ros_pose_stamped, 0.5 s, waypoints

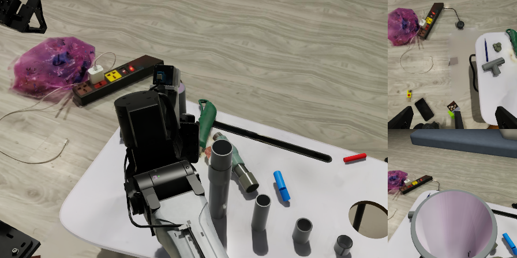R 251 -61 238, 86 28 -42, 33 -94 5, 34. L 276 273 308, 50 -1 -87, 0 -100 2, 95. Camera -207 -337 817, 59 31 -75, 47 -88 0
right_pose: {position: {x: 0.2514, y: -0.0607, z: 0.2376}, orientation: {x: -0.827, y: -0.156, z: -0.536, w: 0.071}}
right_gripper: {position: 0.0344}
left_pose: {position: {x: 0.2758, y: 0.2727, z: 0.3075}, orientation: {x: 0.966, y: 0.001, z: 0.260, w: 0.008}}
left_gripper: {position: 0.0946}

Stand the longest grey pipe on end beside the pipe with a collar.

right_pose: {position: {x: 0.2575, y: -0.0655, z: 0.2626}, orientation: {x: -0.803, y: -0.111, z: -0.579, w: 0.082}}
right_gripper: {position: 0.0000}
left_pose: {position: {x: 0.2758, y: 0.2727, z: 0.3074}, orientation: {x: 0.966, y: 0.002, z: 0.260, w: 0.008}}
